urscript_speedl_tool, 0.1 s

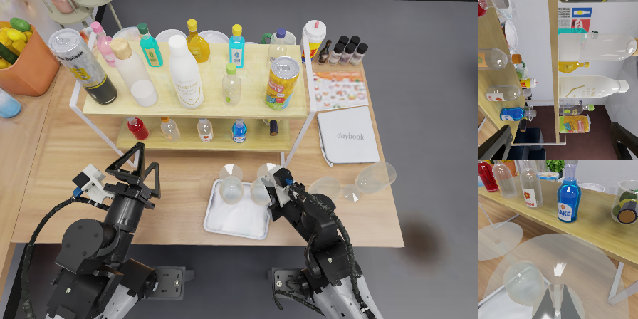R 81 637 202, -54 35 77, 82 0 57, 8. L -176 484 198, 22 1 97, 0 -100 1, 93. Camera 828, 2 93 38, 100 -2 0

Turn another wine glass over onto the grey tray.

speedl(in_tool([-0.010, -0.009, 0.010, 0.00, 0.00, 0.00]), a=5) # right
rq_move(255) # right
speedl(in_tool([0.000, 0.000, 0.000, 0.00, 0.00, 0.00]), a=5) # left
rq_move(0) # left
